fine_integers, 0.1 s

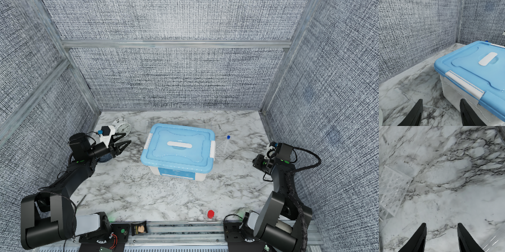R 282 -397 96, 57 5 -82, -36 -88 -31, 39. L 349 236 220, 63 -76 -14, -77 -63 -3, 49. Camera -131 -53 877, 64 -1 -77, -1 -100 0
28198,-39698,9599,-27453,6674,-8323,3918,34880,23596,21991,18300,-8936,16071,4944

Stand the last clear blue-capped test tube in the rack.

25835,-41473,9541,-27792,9775,-5533,3968,34897,23603,22015,18303,-8931,16060,4964
